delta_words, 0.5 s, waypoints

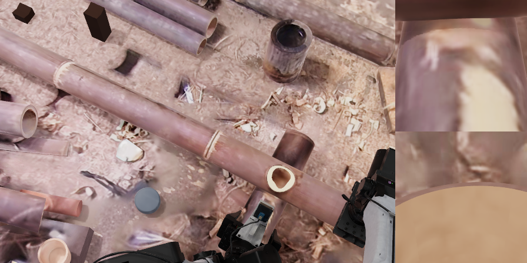R 332 1007 204, 9 99 6, -48 9 -87, 74. L 130 1062 200, 37 63 68, 87 1 -49, 85. Camera 1099, 0 93 37, 100 0 0

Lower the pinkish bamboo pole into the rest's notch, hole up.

R right 1 down 18 away 2 tipaway 1 tipleft 1 close 41 L left 2 down 2 near 1 tipleft 1 close 41
